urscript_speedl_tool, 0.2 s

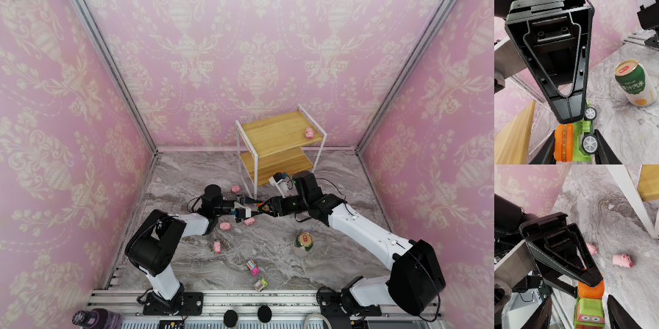R 62 707 374, -81 55 18, 57 68 47, 55. L 40 728 387, 100 6 2, -2 63 -78, 35. Camera 906, -1 77 63, 100 1 0

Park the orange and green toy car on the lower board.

speedl(in_tool([0.001, 0.001, 0.002, 0.00, 0.00, 0.00]), a=5) # right
rq_move(105) # right
speedl(in_tool([0.000, 0.000, 0.000, 0.00, 0.00, 0.00]), a=5) # left
rq_move(255) # left
